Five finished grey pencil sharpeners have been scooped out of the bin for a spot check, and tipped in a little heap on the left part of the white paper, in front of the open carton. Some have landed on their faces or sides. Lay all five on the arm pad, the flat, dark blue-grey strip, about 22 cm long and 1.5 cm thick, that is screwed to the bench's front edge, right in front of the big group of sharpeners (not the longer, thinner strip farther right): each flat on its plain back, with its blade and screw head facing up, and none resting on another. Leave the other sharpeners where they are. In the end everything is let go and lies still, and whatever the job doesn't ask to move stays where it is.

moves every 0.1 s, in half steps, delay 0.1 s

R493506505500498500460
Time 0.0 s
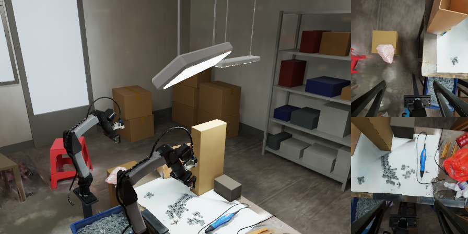C520 R515699540535589530567499426093 L399702672536588530565499424093

R485514512500496500460
R467530525500492500465
R451538539500488500485
R462522532502492496492
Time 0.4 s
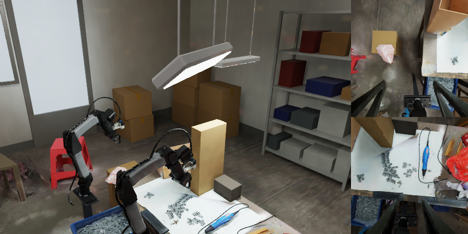C520 R512704542531590529570499428044 L399702672536588530565499424093

R466522533505494494500
R466528536505494494500
R451540547504490496500
R466524536504494496500
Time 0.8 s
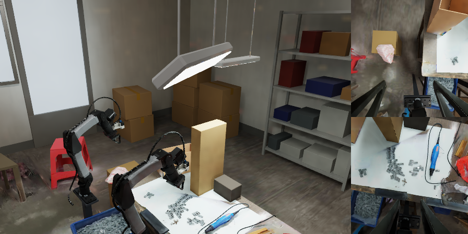C520 R503710548528591531575499434040 L399702672536588530565499424093

R470524537506496497500
R468528539506496497500
R453540547504492496500
R466526536504494496500
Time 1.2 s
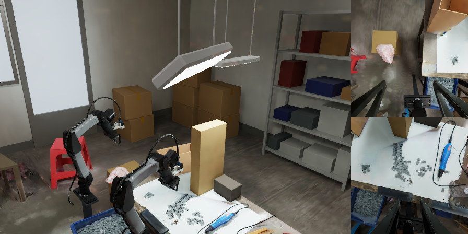C520 R496717554525591532579499439040 L399702672536588530565499424093

R470524537506496497500
R467526541506496497500
R453538547504492496500
R464528538506494497500
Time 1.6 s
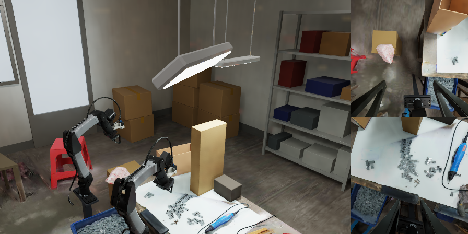C520 R488723559522592533583499445040 L399702672536588530565499424093

R468528539506496497500
R467532543506496497500
R454540549504492498500
R465534540504494498500
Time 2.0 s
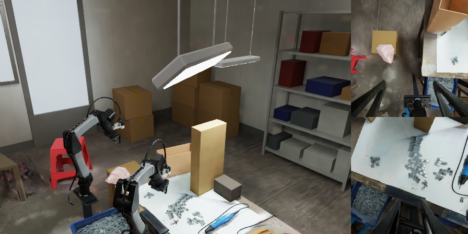C520 R481729565520592535587500451040 L399702672536588530565499424093

R467534543504496498500
R463536546504494498500
R452546553502490498500
R465538540502494500500
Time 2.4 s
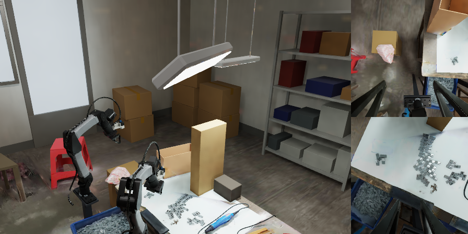C520 R473736571517592535590500457040 L399702672536588530565499424093

R465536540504496498500
R461536546506494499500
R448546553504490498500
R463538542502494500500
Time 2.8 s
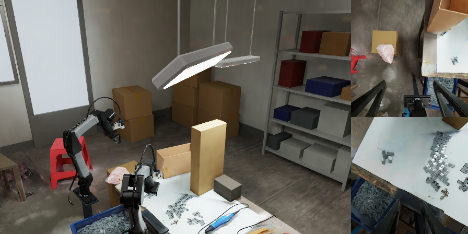C520 R467741576515592536592500461040 L399702672536588530565499424093

R467534541504494500500
R468528539506496499500
R464532538504494498500
R466532534502494498500
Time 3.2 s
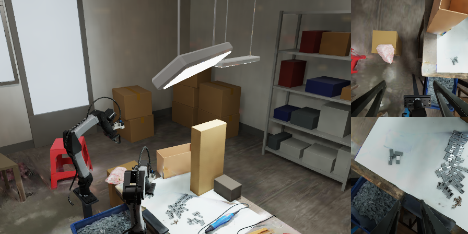C520 R461748582512592536594500467040 L399702672536588530565499424093

R479524526
R483518522502498498500
R486514519
R486514517502498498500
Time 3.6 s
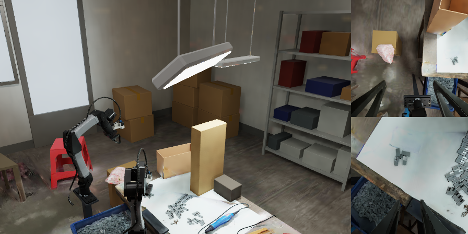C520 R456753586511593536596500471040 L399702672536588530565499424093

R486512517
R488510517502498498500
R488512515
R488512515502498498500
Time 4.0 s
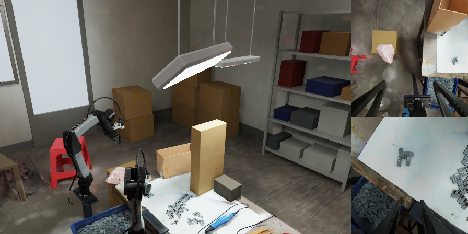C520 R454755587510593536596500472040 L399702672536588530565499424093

R491506513
R495504511
R497502508
R499504506
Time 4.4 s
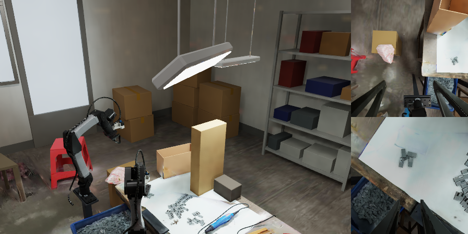C520 R453755588510592537596501473040 L399702672536588530565499424093

R500504504
R500504504
hold
hold
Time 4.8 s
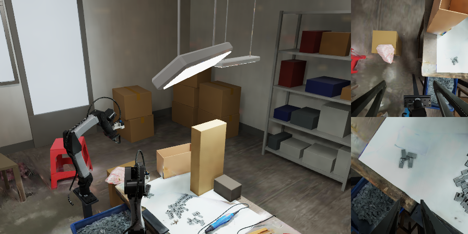C520 R453756589510592537596500473040 L399702672536588530565499424093

hold
hold
hold
R498502504498502502482
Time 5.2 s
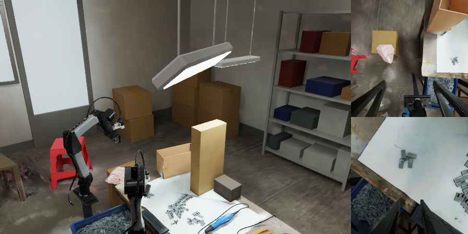C520 R453756589511592538596500473040 L399702672536588530565499424093

R497504510496504502482
R495506524496510502490
R494502536496514502500
R493504547494522503500
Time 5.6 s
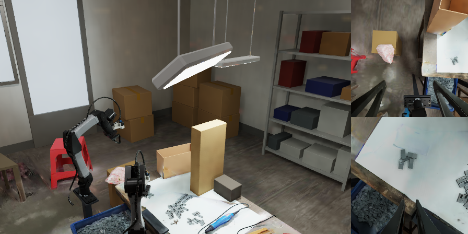C520 R452758591511593535595500470023 L399702672536588530565499424093

R493508549492524503500
R496506536492522503500
R497506524492520503500
R500504516492518503500
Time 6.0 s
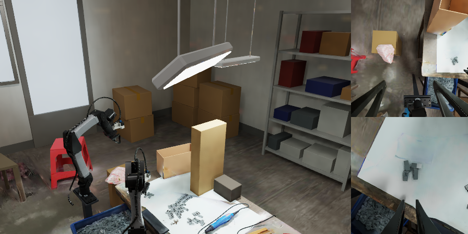C520 R450760600513594532592501461022 L399702672536588530565499424093

R500504520492516503500
R498506516492514501500
R499504506492510501500
R500502504492510501500
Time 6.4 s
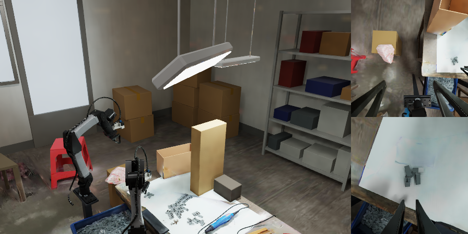C520 R450761604514595529589501454022 L399702672536588530565499424093

R501500506494508501500
R501500510494510501500
R501504508494510501500
R501502506494508499500
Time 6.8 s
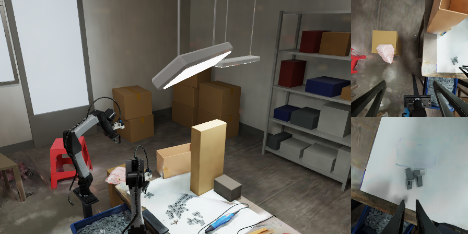C520 R450761606514595527587501451022 L399702672536588530565499424093

R502502500494504499500
R502498496494502499500
R503498494
R503498494
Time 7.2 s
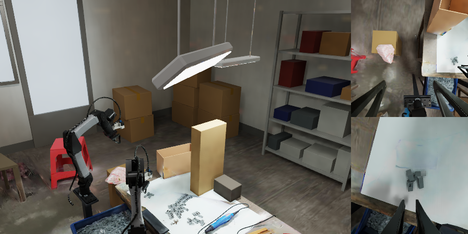C520 R449762608514595526586501448022 L399702672536588530565499424093

R503498494
R503498494
R502500496
R502500496
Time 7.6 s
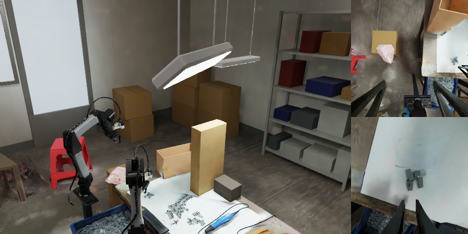C520 R449761608515596525586501448022 L399702672536588530565499424093

hold
hold
hold
hold
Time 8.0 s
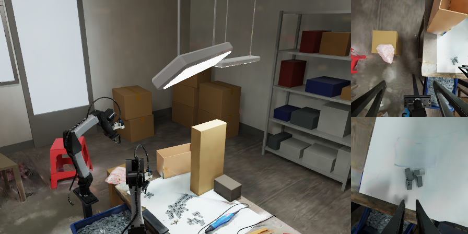C520 R450762607515596524586500448022 L399702672536588530565499424093

hold
R502504504500500502500
R503508506498500504500
R505520513493498511500
R506528515488496517500
R507534513486494517500
R503532506486492515500
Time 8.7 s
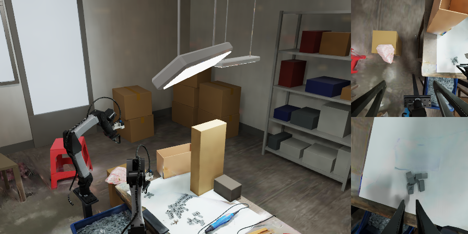C520 R451764610511597521585501448022 L399702672536588530565499424093

R496526500489492513500
R494520499493492513500
R494518497495494510500
R496518498497494508500
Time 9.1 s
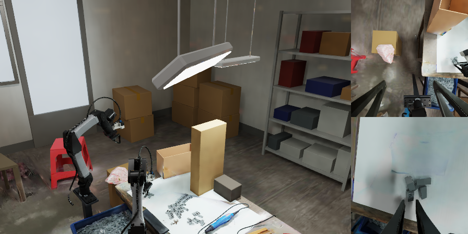C520 R451768611506598516586503449022 L399702672536588530565499424093

R496520500497496506500
R496520500497496506500
R498516500
R498512500
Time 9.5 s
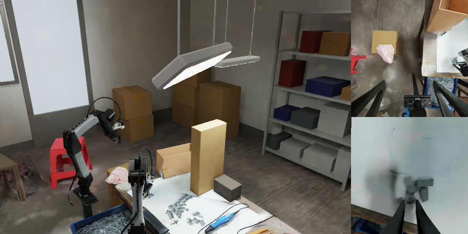C520 R451770610505599515586503449022 L399702672536588530565499424093

R498506502
R498506500
R498506500
R498506500
R498506498
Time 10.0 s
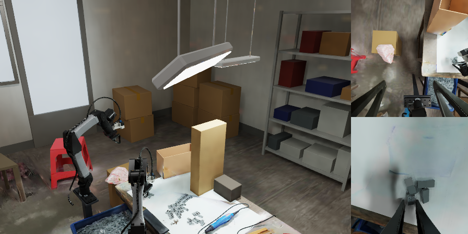C520 R451771611504599515586504450022 L399702672536588530565499424093

R498506498
R498506496
R499504494
R500504496
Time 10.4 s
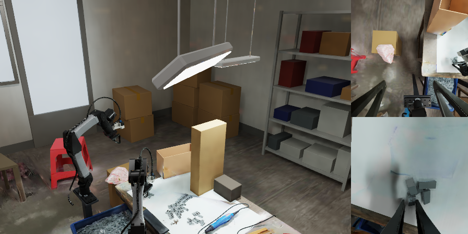C520 R451771611503599515587505451022 L399702672536588530565499424093

hold
hold
hold
R500506500500500498495
R500512500500500498495
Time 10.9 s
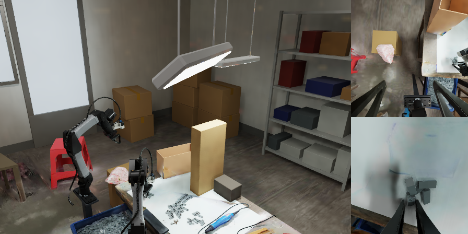C520 R451771610503599515587505451021 L399702672536588530565499424093

R500512500500500500494
R500510500500500500494
R500508500500500500494
R498508500500500500495
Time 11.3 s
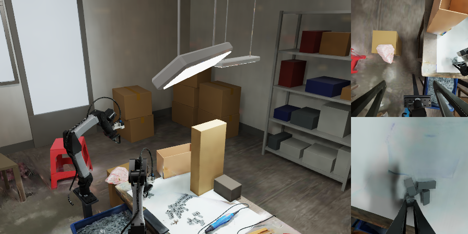C520 R451772610503599515587505451013 L399702672536588530565499424093

R498508500500500500495
R498508500500500500495
R498508500500500500495
R498508500500500500507
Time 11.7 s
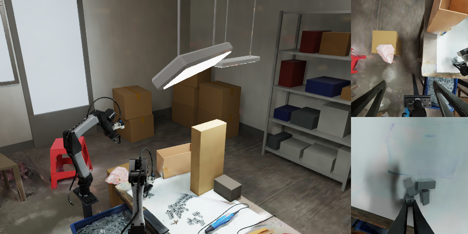C520 R451772610503599515587505450012 L399702672536588530565499424093

R498508500
R498508500
R498508500
R498508500
R498508500
R498508500
R498500500
R498492500
R498470500
R498450500
R501432492
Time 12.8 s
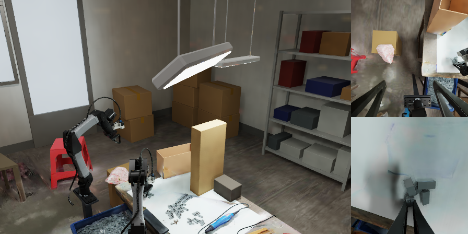C520 R451771610503599514587504450012 L399702672536588530565499424093

R504418486500502500500
R512418463500506500500
R522412448500508502500
R530420431502512502500
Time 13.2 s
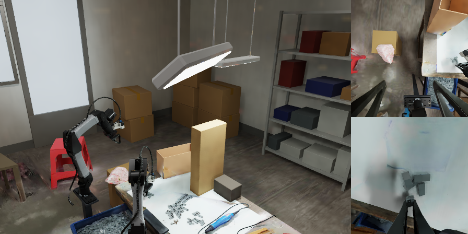C520 R452767607503599511587503450012 L399702672536588530565499424093

R535434415498514502500
R531452417496514502500
R531460419496514504500
R531464421496514504500
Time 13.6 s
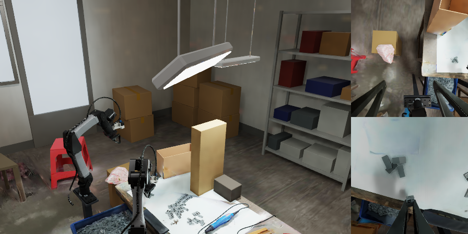C520 R457762595503600508584502445012 L399702672536588530565499424093

R533464415496514504500
R522464442500510502500
R521466440500510502500
R522470432500510502500
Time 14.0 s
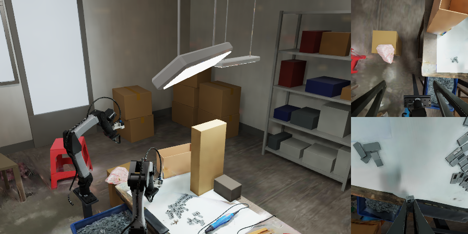C520 R462760584502600505580501439012 L399702672536588530565499424093

R529472417498512504500
R523468440500510502500
R522468442500508502500
R524474432498508502500
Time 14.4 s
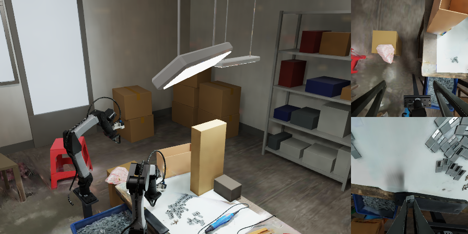C520 R467760574501600503575501434012 L399702672536588530565499424093

R527478414496508504500
R521474434498506502500
R519476436498506502500
R522480430496506504500
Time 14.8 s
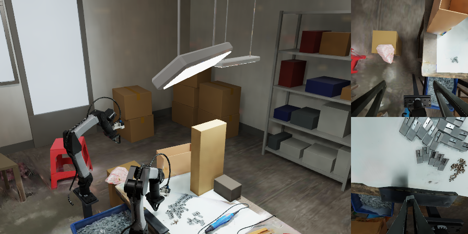C520 R471759564499600500571501430012 L399702672536588530565499424093

R526482412494508503500
R520480432496506502500
R515482433496504502500
R518486428494504503500
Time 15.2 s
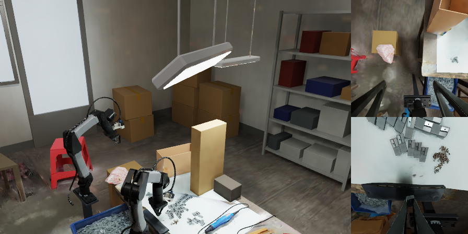C520 R476759554497600498567501425012 L399702672536588530565499424093

R521490420494506503500
R518496428494504503500
R510502443496500504500
R507506456
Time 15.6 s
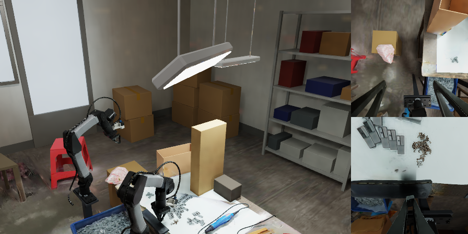C520 R479761543495600496562500422012 L399702672536588530565499424093

R503508472
R501508490
R502502500504496496500
R504500502504498496500
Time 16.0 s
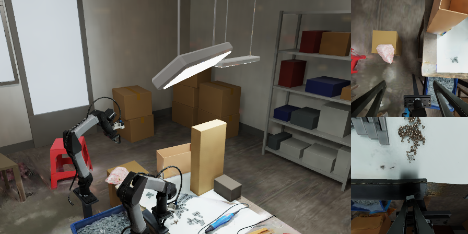C520 R480765539493599493563499422012 L399702672536588530565499424093

R504502502
R502504498
R500506498
R500504498
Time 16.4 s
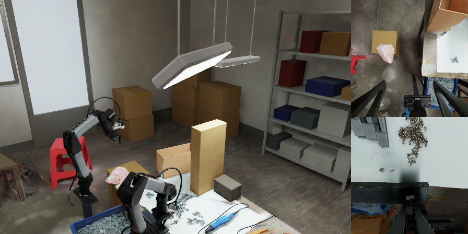C520 R480767539494600494563500423012 L399702672536588530565499424093

R502502498
hold
R500496498
R498496496
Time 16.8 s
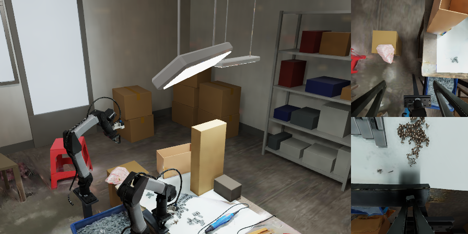C520 R480768539494600494563500423012 L399702672536588530565499424093

R498496496
R498496496
R498496496
R498496496
R498496496
R498496496
R498496496
R498496496
R500496496
R500496496
R498496496498500498514
R498496496498500498513
R499496494498500498508
R503496490
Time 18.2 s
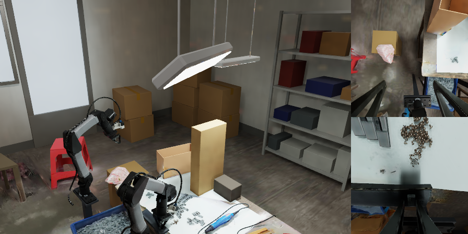C520 R480768540493600496563502423024 L399702672536588530565499424093

R503496490
R503496492
R503486494
R500476496
R496454504500502500500
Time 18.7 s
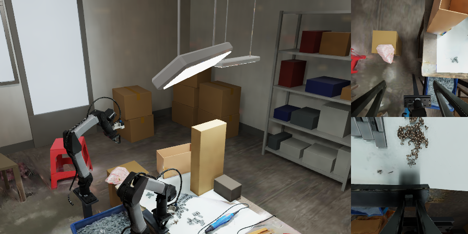C520 R480768539495600494564499423024 L399702672536588530565499424093

R494434513502504500500
R485432547504512500500
R474444568504520500500
R472466555502520502500
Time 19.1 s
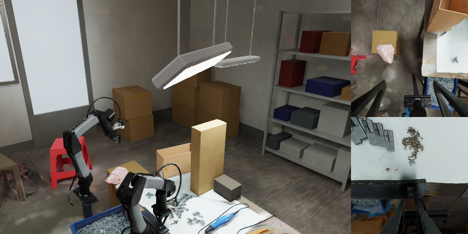C520 R480761542497600495562498422024 L399702672536588530565499424093

R469482559500528502500
R469488567500532502500
R466486587502534500500
R476486572504530500500
